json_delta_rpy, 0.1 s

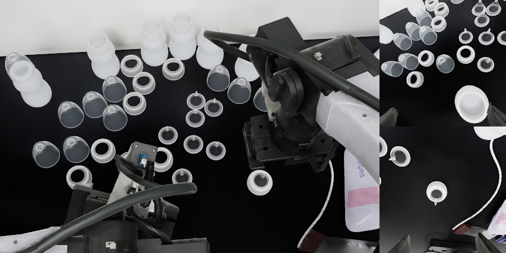R 203 -137 129, 0 -1 -100, 17 -98 1, 68. L 131 89 138, 67 11 -74, -13 -96 -26, 92. Camera -23 -10 745, 40 1 -92, 4 -100 0

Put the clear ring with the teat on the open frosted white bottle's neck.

{"right": {"position": {"x": -0.9, "y": 1.3, "z": -9.3}, "grip": 0.73}, "left": {"position": {"x": -5.8, "y": -1.0, "z": -3.2}, "rotation": {"roll": -1.1, "pitch": -1.9, "yaw": -1.7}}}
